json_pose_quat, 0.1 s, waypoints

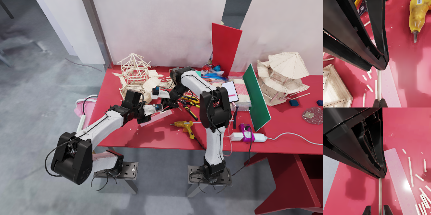R 287 23 131, -33 58 -74, 94 25 -22, 15. L 271 73 116, 47 -51 -72, -88 -24 -41, 3. Camera -196 -3 849, 57 3 -82, 6 -100 0
{"right": {"position": [0.287, 0.023, 0.131], "rotation": [0.336, -0.597, -0.717, -0.128], "gripper": 0.015}, "left": {"position": [0.271, 0.073, 0.116], "rotation": [0.037, 0.694, -0.614, 0.374], "gripper": 0.003}}

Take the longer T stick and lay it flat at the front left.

{"right": {"position": [0.301, 0.011, 0.151], "rotation": [0.332, -0.601, -0.715, -0.131], "gripper": 0.016}, "left": {"position": [0.268, 0.084, 0.116], "rotation": [0.037, 0.694, -0.612, 0.377], "gripper": 0.000}}
